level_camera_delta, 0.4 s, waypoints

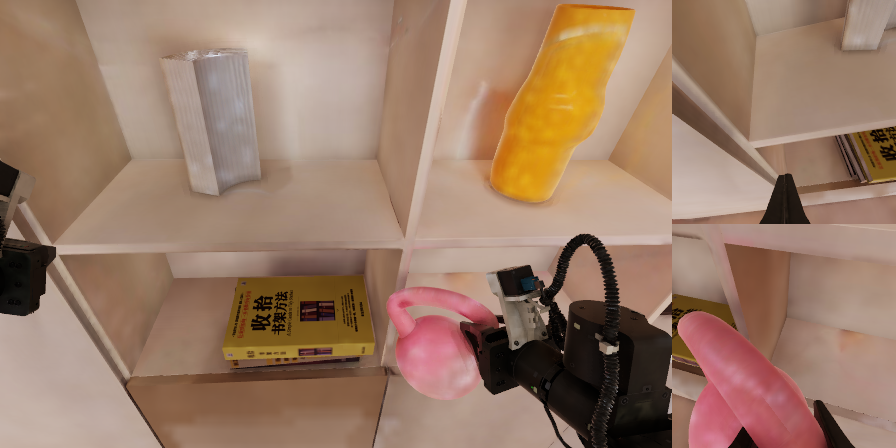R 216 403 308, -26 42 87, 95 -5 31, 34. L -341 286 310, -4 45 89, 99 15 -3, 0. Camera 663, 2 60 80, 100 -3 0

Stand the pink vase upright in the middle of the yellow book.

R463442499505515511466 L500500500501500500500
